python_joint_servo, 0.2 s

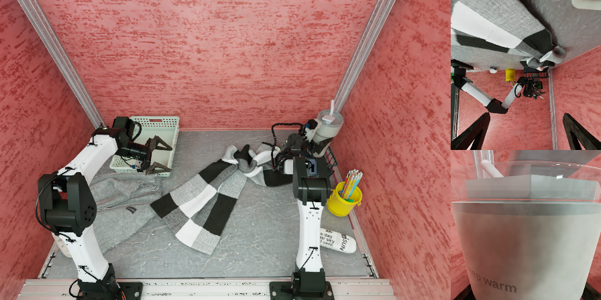R joints -2 141 87 73 62 -18, 558 -477 181, 41 -90 16, -91 -41 2, 85. L joints -3 110 95 -59 57 -103, 401 145 204, 10 -84 -53, 99 7 8, 94. Camera -130 -65 887, 64 0 -76, 0 -100 0
right.servo_j([-0.042, 2.457, 1.524, 1.270, 1.075, -0.315])
right.gripper.move(0.085)
left.servo_j([-0.047, 1.928, 1.654, -1.027, 0.988, -1.793])
left.gripper.move(0.094)

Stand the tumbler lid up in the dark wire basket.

right.servo_j([-0.041, 2.504, 1.516, 1.276, 1.094, -0.321])
right.gripper.move(0.066)
